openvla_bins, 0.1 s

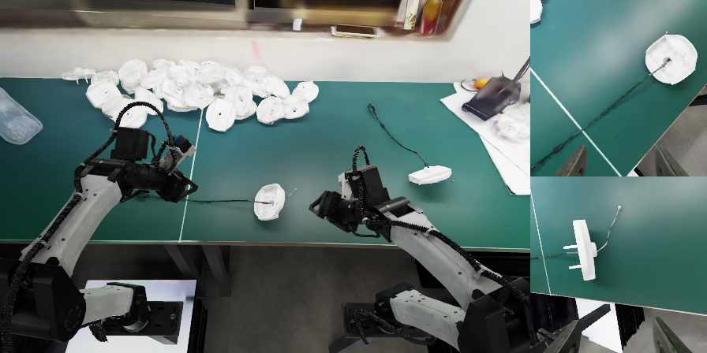R 148 94 852, -50 10 86, 79 45 41, 59. L -202 14 836, 50 9 86, 72 51 -48, 56. Camera 880, 0 -56 -83

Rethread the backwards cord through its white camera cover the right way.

118 133 133 128 122 133 141 135 130 133 131 135 134 132
